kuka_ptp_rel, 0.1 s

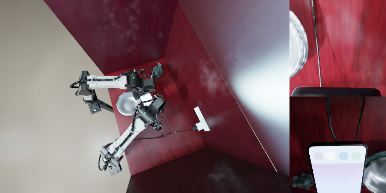R joints 25 114 116 -78 -3 113, 382 -40 198, 19 15 -97, -98 -4 -20, 93. L joints -20 110 102 -70 3 -113, 383 81 163, 18 -12 -97, 98 6 18, 76. Camera 309 -113 1025, 8 20 -98, 92 -38 0

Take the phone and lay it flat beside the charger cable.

R: PTP_REL {A1 -0.04, A2 0.09, A3 -0.35, A4 0.60, A5 -0.12, A6 -0.03}
R: GRIP(93.6)
L: GRIP(35.2)
